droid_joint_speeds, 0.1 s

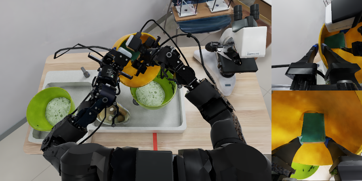R joints 56 9 -46 75 31 16 -49, 434 69 280, 56 53 -63, 81 -52 27, 55. L joints -32 -45 35 120 -6 15 49, 400 137 359, 98 -9 -18, -19 -76 -63, 7. Camera -4 10 864, 43 9 -90, 2 -100 -9

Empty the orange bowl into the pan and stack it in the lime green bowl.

[0.02, 0.26, 0.21, 0.57, 0.31, -0.03, -0.48, 0.87, -0.01, 0.01, 0.01, 0.02, 0.01, 0.00, 0.03, 1.00]
